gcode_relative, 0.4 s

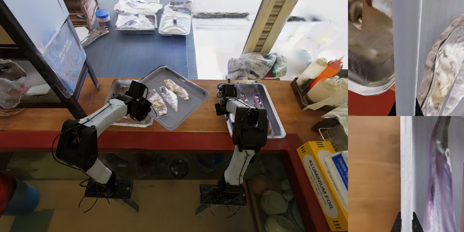R 454 -301 36, 47 -19 -86, 11 -96 27, 12. L 356 118 120, 42 -26 -87, 68 -54 50, 11. Camera -165 -19 898, 54 0 -84, 5 -100 3

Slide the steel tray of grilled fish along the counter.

T1 G91 G1 X-1.3 Y44.8 Z0.1 A0.2 B-0.2 C0.0 S0.0
T2 G91 G1 X-12.7 Y27.6 Z-0.9 A0.2 B0.6 C11.1 S0.0
